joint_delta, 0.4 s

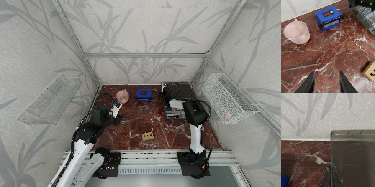R joints 18 126 76 31 17 5, 584 -162 101, 95 1 -32, 2 -100 1, 2. L joints -16 45 49 -44 11 10, 238 201 224, 66 -39 -64, -51 -86 -1, 40. Camera -45 55 798, 63 1 -77, 0 -100 -1

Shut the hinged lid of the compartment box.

R516456426645529474498 L500500500500500500501
